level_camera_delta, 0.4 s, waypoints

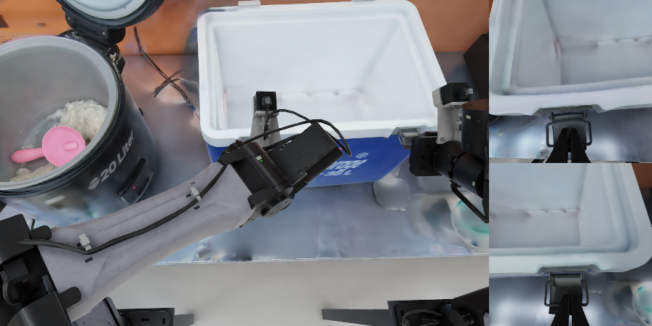R 328 543 281, -3 74 68, 100 0 4, 4. L 30 548 264, -7 74 66, 100 6 3, 3. Camera 894, 1 92 40, 100 -1 0

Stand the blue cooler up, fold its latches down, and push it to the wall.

R496521498502500500499 L498516495503499496499
